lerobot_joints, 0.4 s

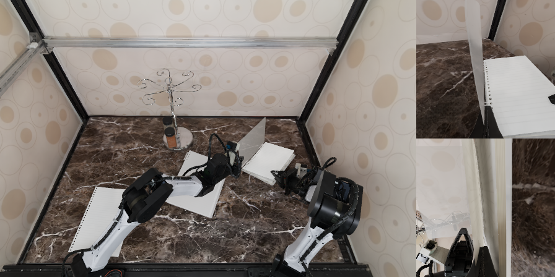R joints -29 105 39 19 -60 51, 375 -350 58, 72 59 -36, -33 -17 -93, 2. L joints -51 144 97 33 -3 -15, 437 -217 72, 66 -71 -25, -67 -70 24, 2. Camera -124 -57 886, 64 -2 -77, -1 -100 1
{"right_j1.pos": -29.3, "right_j2.pos": 105.2, "right_j3.pos": 38.7, "right_j4.pos": 19.3, "right_j5.pos": -59.9, "right_j6.pos": 50.7, "right_grip.pos": 2, "left_j1.pos": -50.9, "left_j2.pos": 144.5, "left_j3.pos": 97.4, "left_j4.pos": 32.7, "left_j5.pos": -3.5, "left_j6.pos": -15.4, "left_grip.pos": 3}

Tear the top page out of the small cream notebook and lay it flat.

{"right_j1.pos": -34.5, "right_j2.pos": 103.2, "right_j3.pos": 39.0, "right_j4.pos": 11.0, "right_j5.pos": -62.1, "right_j6.pos": 40.2, "right_grip.pos": 0, "left_j1.pos": -49.2, "left_j2.pos": 144.7, "left_j3.pos": 97.5, "left_j4.pos": 31.8, "left_j5.pos": -5.2, "left_j6.pos": -13.4, "left_grip.pos": 0}
